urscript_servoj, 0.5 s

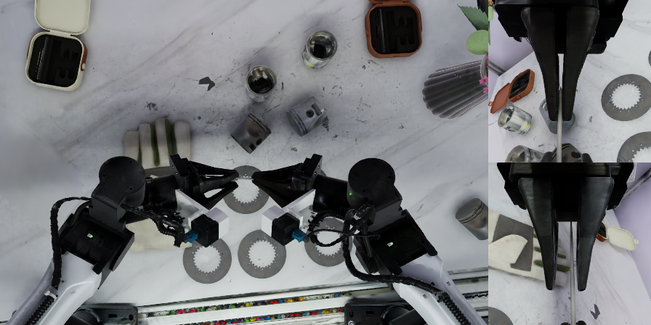R joints 27 80 40 14 -45 -59, 281 -29 175, 25 91 -32, 81 -1 59, 2. L joints -27 83 40 15 46 59, 278 21 171, 20 -93 -32, -82 2 -58, 17. Camera 274 12 865, 5 -2 -100, -1 -100 2
servoj([0.4646, 1.4028, 0.6941, 0.2448, -0.7784, -1.0298]) # right
rq_move(251) # right
servoj([-0.4688, 1.4536, 0.7056, 0.2609, 0.8101, 1.0287]) # left
rq_move(208) # left

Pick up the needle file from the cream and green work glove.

servoj([0.4613, 1.4020, 0.6936, 0.2410, -0.7797, -1.0301]) # right
rq_move(255) # right
servoj([-0.4674, 1.4565, 0.7032, 0.2748, 0.8087, 1.0334]) # left
rq_move(255) # left
